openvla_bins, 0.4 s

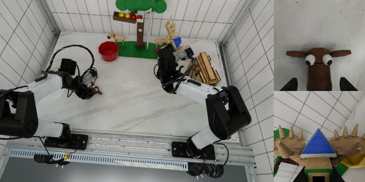R 165 -207 807, 29 -74 60, 49 66 57, 31. L -260 -6 896, 32 19 93, 64 67 -36, 64. Camera 847, 1 -48 -88

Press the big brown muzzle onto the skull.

128 128 128 128 128 128 0 132 130 140 127 126 127 176
